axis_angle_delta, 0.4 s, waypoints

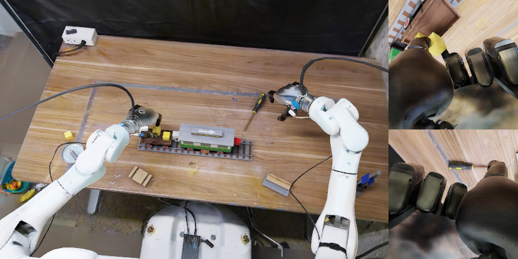R 597 -246 179, 3 20 -98, -94 -34 -9, 58, tips 30 -124 247, 32 -196 248, 32 -137 144, 51 -142 133, 63 -144 118. L 513 186 107, 5 -11 -99, 100 0 6, 22, tips -40 149 233, -41 182 234, -17 148 143, 1 156 132, 19 161 122. Camera 32 1 1135, 43 4 -90, 9 -100 0

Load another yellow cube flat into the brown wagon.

right position: 0.0 0.0 0.0; rotation: -0.69 -0.31 -0.65 0.1; gripper: 6.0; thumb: 0.0 -0.1 0.0; index: 0.0 0.0 0.0
left position: -0.2 0.1 -2.1; rotation: -0.91 -0.17 0.37 2.8; gripper: 1.3
